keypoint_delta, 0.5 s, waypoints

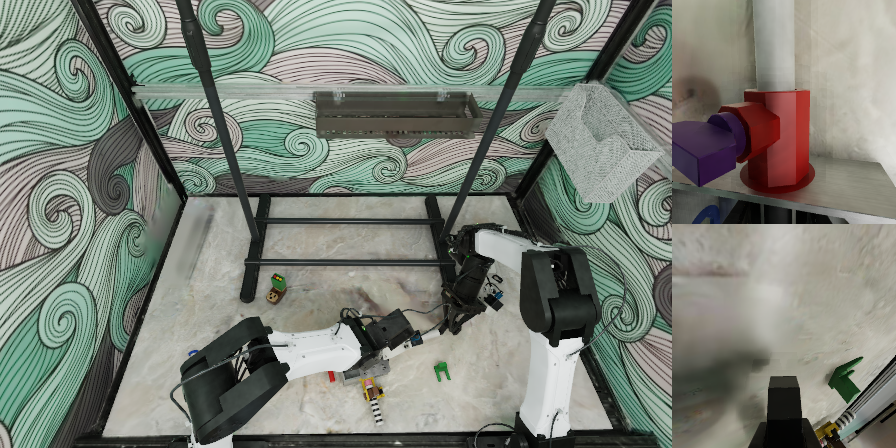R 294 802 330, -24 82 -52, 22 -48 -85, 14. L 94 813 266, 20 94 29, 25 24 -94, 29. Camera 844, 1 78 63, 100 -1 0

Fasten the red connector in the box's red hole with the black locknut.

R499506505506486473499497499 L502501494490491538505503483
